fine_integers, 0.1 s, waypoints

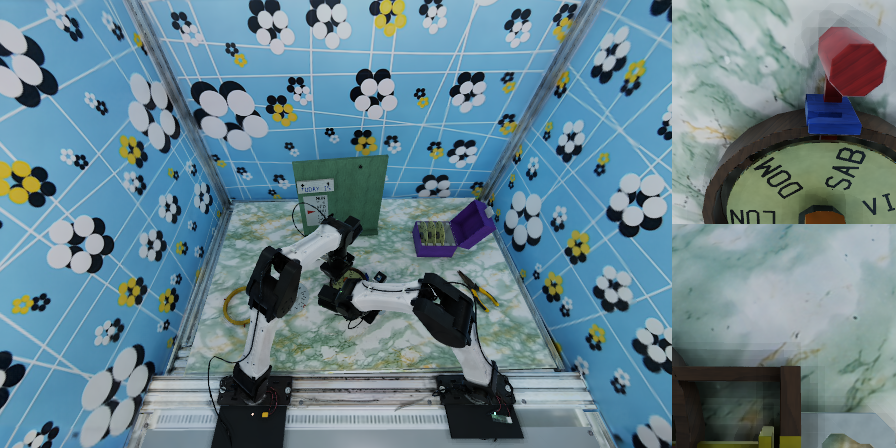R 248 -35 25, 45 -39 -80, -65 -76 0, 15. L 327 73 62, -4 1 -100, 76 -64 -3, 38. Camera -129 66 893, 64 1 -77, 0 -100 -2
24820,-3514,2479,26178,-9743,8672,1524,32679,7285,6213,-28278,-13138,520,3818

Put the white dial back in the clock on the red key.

24555,-3519,2389,26184,-9829,8504,0,32999,9399,7370,-28807,-13024,107,4494
